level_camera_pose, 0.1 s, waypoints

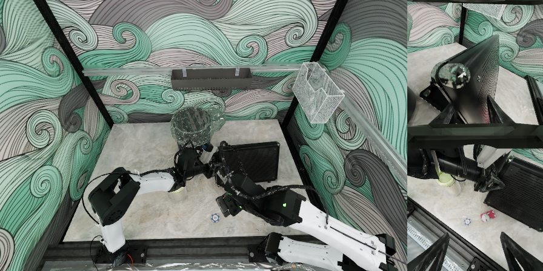R 76 632 269, -36 78 52, 82 -1 58, 88. L 58 718 456, 85 29 43, 51 -26 -82, 49. Camera 868, -1 76 65, 100 2 0
R519658317464578552582499558088 L515680364585529543551474418049

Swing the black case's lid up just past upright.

R519658318464578552582499558088 L515674362586524544548486413044
